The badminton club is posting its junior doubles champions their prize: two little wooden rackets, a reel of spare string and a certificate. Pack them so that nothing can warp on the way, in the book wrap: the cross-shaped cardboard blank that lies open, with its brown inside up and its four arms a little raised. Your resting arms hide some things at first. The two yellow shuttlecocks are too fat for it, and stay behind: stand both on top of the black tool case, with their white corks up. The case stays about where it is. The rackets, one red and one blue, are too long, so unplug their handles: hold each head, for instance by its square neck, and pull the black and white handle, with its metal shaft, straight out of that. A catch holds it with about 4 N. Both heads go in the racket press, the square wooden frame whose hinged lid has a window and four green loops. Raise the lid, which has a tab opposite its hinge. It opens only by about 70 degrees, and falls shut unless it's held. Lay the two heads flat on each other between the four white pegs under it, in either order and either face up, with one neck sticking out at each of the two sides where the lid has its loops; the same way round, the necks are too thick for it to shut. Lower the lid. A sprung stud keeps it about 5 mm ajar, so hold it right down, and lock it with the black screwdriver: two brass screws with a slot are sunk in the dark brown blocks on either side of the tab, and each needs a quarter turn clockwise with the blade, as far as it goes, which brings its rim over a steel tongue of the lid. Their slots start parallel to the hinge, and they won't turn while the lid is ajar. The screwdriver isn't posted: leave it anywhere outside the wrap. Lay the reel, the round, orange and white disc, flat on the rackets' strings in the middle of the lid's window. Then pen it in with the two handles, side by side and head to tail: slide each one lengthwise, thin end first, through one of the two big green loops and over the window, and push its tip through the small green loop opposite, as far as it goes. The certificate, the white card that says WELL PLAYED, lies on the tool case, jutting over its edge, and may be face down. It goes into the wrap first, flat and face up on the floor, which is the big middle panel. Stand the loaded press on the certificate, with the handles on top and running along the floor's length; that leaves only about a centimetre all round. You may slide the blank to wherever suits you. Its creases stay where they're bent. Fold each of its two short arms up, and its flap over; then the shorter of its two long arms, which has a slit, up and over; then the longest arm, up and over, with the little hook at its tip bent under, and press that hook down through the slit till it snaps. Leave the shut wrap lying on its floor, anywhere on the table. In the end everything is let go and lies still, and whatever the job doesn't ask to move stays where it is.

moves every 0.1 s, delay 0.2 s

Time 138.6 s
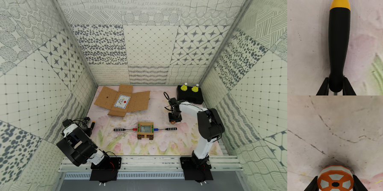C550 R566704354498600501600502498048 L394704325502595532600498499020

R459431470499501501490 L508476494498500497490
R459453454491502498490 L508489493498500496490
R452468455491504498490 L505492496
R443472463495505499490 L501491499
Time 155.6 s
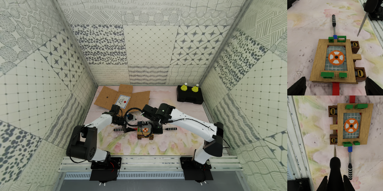C550 R521667316493600505503495600023 L489687332588547496496498400083

hold
L502504501
L505509501
L510517502
L514525505
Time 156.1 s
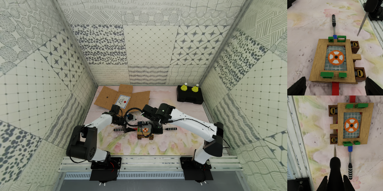C550 R521667316493600505503495600023 L489688332588547496496498400083

L513528507
L511527510
L507522511503499500500
L506520512504499501500
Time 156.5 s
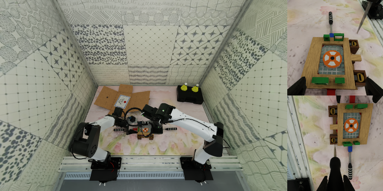C550 R521666316492600505503495600023 L493695330588546493495495400083

L504517510503499501500
L503514507503499501500
L501510507503499502466
L500508506502499502466
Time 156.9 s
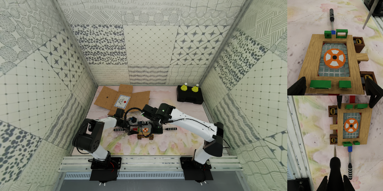C550 R521666316492600505503495600023 L495699331589545494495496400083

L500507505502499502481
L500507504501499502493
L500507504501499502493
L500507504501499502493
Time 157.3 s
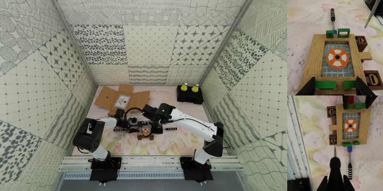C550 R521666316492600505503495600023 L495699332589545494495497400056

L500507504
L500507504
L499508504501499503490
L498508503501499503490
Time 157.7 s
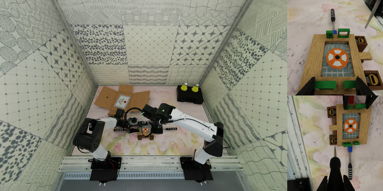C550 R521666316492600505503495600023 L495699332589545494495497400056

L496514502500498506490
L493520501499497509490
L493520501499497509490
L492524500498497511490
L490527499498496512490
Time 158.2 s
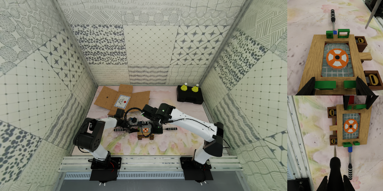C550 R521666316492600505503495600023 L495699332590544494495497400056

L489530499497496513490
L488533498497495515490
L487534498496495516490
L486537498495495517490
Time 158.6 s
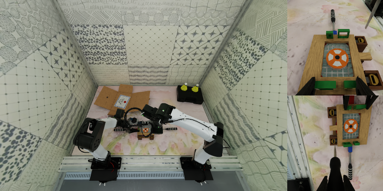C550 R521666316492600505503495600023 L495699332590544495495498400056

L485539497494494518490
L484540497494494519490
L484540497494494519490
L484540497493494519490
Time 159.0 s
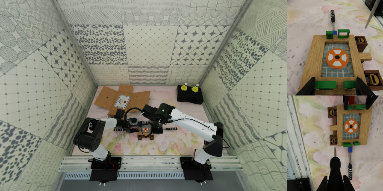C550 R521666316492600505503495600023 L495700332590544495494499400056

L484540497493494519490
L484539497493493519490
L484539497493493519490
L484539497493493519490
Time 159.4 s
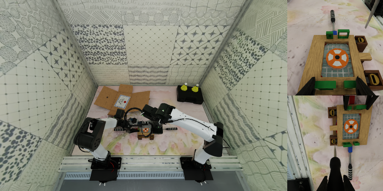C550 R521666316492600505503495600023 L495700332590543495494500400056

L484539496493493519490
L484539496493493519490
R501504500 L484539496492493519490
R501508500 L484539497492493520490
R502512500 L484539496492493520490
R504516499499499499490 L484539497493493520490
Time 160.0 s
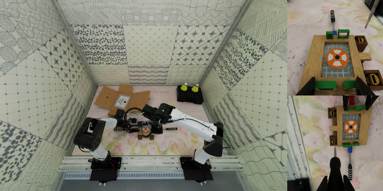C550 R521667316491599506503495600023 L495700332590543495494500400056

R504514499 L484539497493493519490
R504511499 L484539497493493519490
R504510499 L484539497493493520490
R505510499 L484539497492493520490
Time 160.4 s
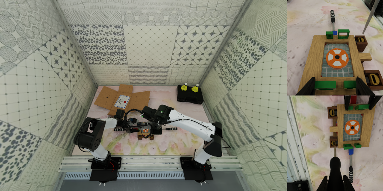C550 R521671316493600505503495600023 L495700332590543495494500400056

R505507499 L484539496492493520490
R504504500 L484539497492493520490
R504503500 L484538497493493519490
R505502499 L484538497493493519490
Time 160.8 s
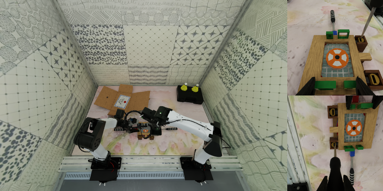C550 R520674316493600505503495600023 L495700332590543495494500400056

R506501498 L484539497493493520490
R506500498 L484539497492493520490
R507500498 L484539497492493520490
R507500498 L484538497493493520490
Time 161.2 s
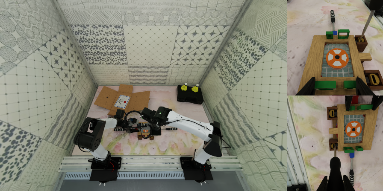C550 R520674316493600505503495600023 L495700332590543495494501400056

R506498498 L484538497493493520490
R503497499 L484539497493493519490
R502498500 L484539497493493519490
L484539497493493520490
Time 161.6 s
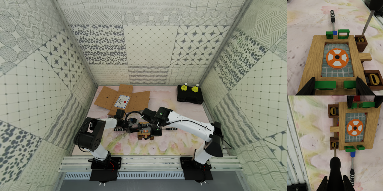C550 R521674316492600505502495600023 L495700332590543495494501400056

L484539497492493520490
L484539497492493520490
L484538497492493520490
L484538497493493520490
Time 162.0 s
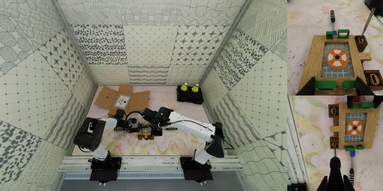C550 R522674316492600505502495600023 L495700332590543495494501400056

L484538497493493520490
L484538497493493520490
L484539497493493520490
R500502500 L484539497493493520490
R500503500 L484538497493493520490
R499504500 L484538497493493520490
R498504500 L484538497493493520490
R498505501 L484538497493493520490
R498505501 L484538497493493519490
R499505500 L484539497493493519490
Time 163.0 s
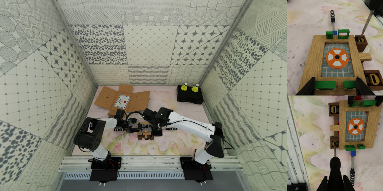C550 R522676315493600505502495600023 L495700332590543495494501400056

R499503500 L484538497493493520490
R499502500 L484539497492493520490
R499502500 L484539497492493520490
R499502500 L484538497493493520490
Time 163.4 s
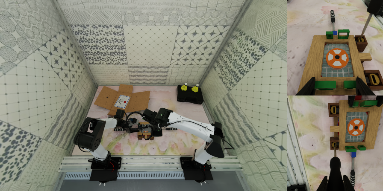C550 R522676315492600505502495600023 L495700332590543495494501400056

R499502500 L484538497493493520490
R499502500 L484538497493493520490
R499502500 L484539497493493520490
R499502500 L484539497493493520490
R499502500 L484538497493493520490
R499502500 L484538497493493520490
R499502500 L484538497493493519490
R500502500 L484538497493493520490
R500502500 L484539497493493520490
R500502500 L484538497493493520490
R500502500 L484538497493493520490
R500502500 L484538497493493520490
R500502500 L484538497493493520490
R500502500 L484538497493493520490
R500502500500504500490 L484538497493493519490
R500503499499509501490 L484538497493493520490
R500503499499521502490 L484539497493493520490
R500503499498530502490 L484539497493493520490
R499503500497538502490 L484538497493493520490
R499503500496543502490 L484538497493493520490
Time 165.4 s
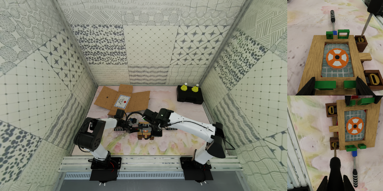C550 R522676315492599506515496599023 L495700332590543495494501400056

R498503500496546503490 L484538497493493520490
R498503501495547503490 L484539497493493519490
R498503501495548503490 L484538497493493520490
R498503501495548503490 L484539497492493520490
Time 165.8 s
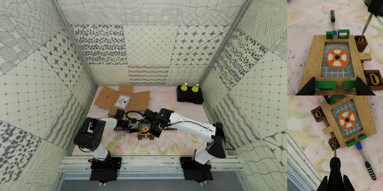C550 R522676315491599506554500584023 L495700332590543495494501400056

R498503500495548503490 L484538497492493520490
R498503501495548503490 L484538497493493519490
R498503500495548503490 L484538497493493520490
R498503500495548503490 L484538497493493520490
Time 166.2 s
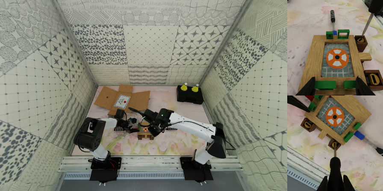C550 R522676315491599506585505553023 L495700332590543495494501400056

R498503500495548503490 L484538497493493520490
R498503500495548503490 L484538497493493520490
R498503500495548503490 L484538497493493519490
R498503500495547503490 L484538497493493520490
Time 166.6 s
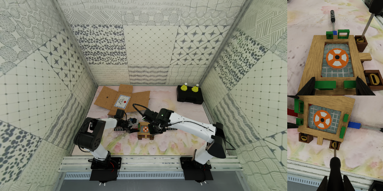C550 R522677314491599506599508511023 L495700332590543495494501400056

R498503500496540503490 L484538497493493520490
R498503500497532502490 L484538497493493520490
R499503500498521501490 L484538497493493520490
R499503500498513501490 L484538497493493520490
